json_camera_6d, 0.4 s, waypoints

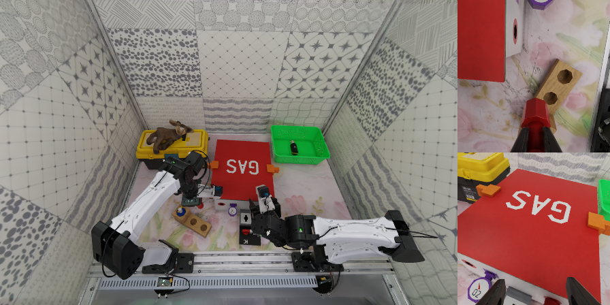R 115 185 723, -25 -41 88, 95 -27 15, 58. L -125 198 747, 15 61 78, 1 78 -62, 15. Camera 886, 2 -63 -77
{"right": {"position": [0.115, 0.185, 0.723], "rotation": [-0.173, -0.871, -0.459, 0.953, -0.266, 0.146], "gripper": 0.058}, "left": {"position": [-0.125, 0.198, 0.747], "rotation": [0.988, -0.103, -0.112, 0.011, 0.783, -0.622], "gripper": 0.015}}

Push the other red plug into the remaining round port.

{"right": {"position": [0.102, 0.158, 0.712], "rotation": [-0.190, -0.782, -0.594, 0.897, -0.384, 0.218], "gripper": 0.058}, "left": {"position": [-0.096, 0.145, 0.726], "rotation": [0.938, -0.321, -0.130, 0.166, 0.747, -0.644], "gripper": 0.000}}
